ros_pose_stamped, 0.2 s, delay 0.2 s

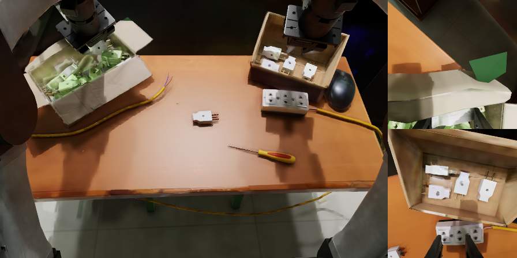R 438 -238 133, 26 -4 -97, -25 -97 -3, 27. L 506 207 92, 32 13 -94, 66 -74 12, 47. Camera 28 3 564, 46 -3 -89, -4 -100 1
right_pose: {position: {x: 0.4376, y: -0.2383, z: 0.1330}, orientation: {x: 0.983, y: -0.127, z: 0.131, w: 0.002}}
right_gripper: {position: 0.0274}
left_pose: {position: {x: 0.5055, y: 0.2074, z: 0.0918}, orientation: {x: -0.917, y: -0.359, z: -0.174, w: 0.003}}
left_gripper: {position: 0.0467}

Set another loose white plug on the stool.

right_gripper: {position: 0.0266}
left_pose: {position: {x: 0.5009, y: 0.2052, z: 0.1634}, orientation: {x: -0.916, y: -0.359, z: -0.179, w: -0.005}}
left_gripper: {position: 0.0019}
